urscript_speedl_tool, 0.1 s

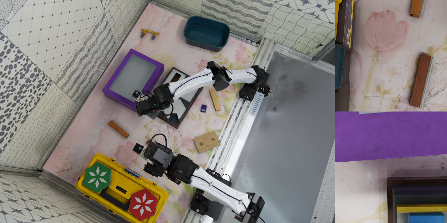R -84 1133 378, -29 94 17, 53 1 85, 0. L -66 984 121, -47 85 23, 45 0 89, 66. Camera 1189, 0 95 31, 100 0 0

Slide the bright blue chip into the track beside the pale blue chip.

speedl(in_tool([-0.003, -0.002, 0.009, 0.02, 0.00, 0.03]), a=5) # right
rq_move(135) # right
speedl(in_tool([0.000, 0.000, 0.000, 0.00, 0.00, 0.00]), a=5) # left
rq_move(65) # left
